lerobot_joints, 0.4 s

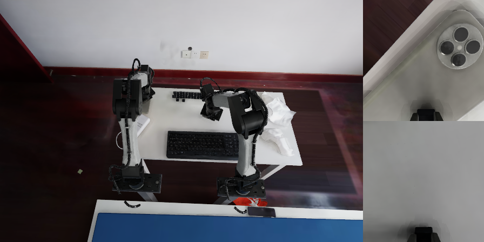R joints 22 118 69 -31 10 42, 376 -111 18, 23 -9 -97, -36 -93 0, 13. L joints 1 130 92 -42 -10 -43, 459 267 27, 16 17 -97, 71 -71 -1, 13. Camera -198 30 952, 50 2 -87, 5 -100 1
{"right_j1.pos": 21.6, "right_j2.pos": 118.3, "right_j3.pos": 69.3, "right_j4.pos": -30.8, "right_j5.pos": 9.7, "right_j6.pos": 41.9, "right_grip.pos": 14, "left_j1.pos": 1.1, "left_j2.pos": 129.8, "left_j3.pos": 91.5, "left_j4.pos": -41.9, "left_j5.pos": -9.8, "left_j6.pos": -42.9, "left_grip.pos": 14}

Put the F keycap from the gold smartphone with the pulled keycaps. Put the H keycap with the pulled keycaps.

{"right_j1.pos": 21.5, "right_j2.pos": 115.0, "right_j3.pos": 72.9, "right_j4.pos": -37.9, "right_j5.pos": 9.6, "right_j6.pos": 41.4, "right_grip.pos": 9, "left_j1.pos": 0.8, "left_j2.pos": 127.1, "left_j3.pos": 95.4, "left_j4.pos": -48.4, "left_j5.pos": -9.9, "left_j6.pos": -42.5, "left_grip.pos": 9}
